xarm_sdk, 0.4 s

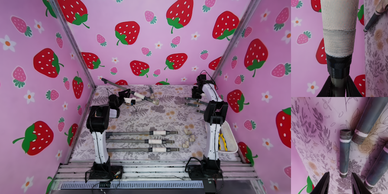R 563 -363 66, 37 0 -93, -92 13 -37, 38. L 554 190 147, 85 -53 -1, -3 -3 -100, 22. Camera -133 45 894, 64 1 -77, -1 -100 -2
right.set_servo_cartesian([563.1, -363.4, 66.5, -158.2, 3.0, -97.0])
right.set_gripper_position(347)
left.set_servo_cartesian([554.3, 189.6, 147.2, -90.7, -2.3, -122.1])
left.set_gripper_position(197)

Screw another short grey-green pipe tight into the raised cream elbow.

right.set_servo_cartesian([561.3, -366.0, 46.0, -160.3, 1.3, -98.6])
right.set_gripper_position(342)
left.set_servo_cartesian([554.3, 189.6, 146.8, -90.8, -2.3, -122.0])
left.set_gripper_position(0)
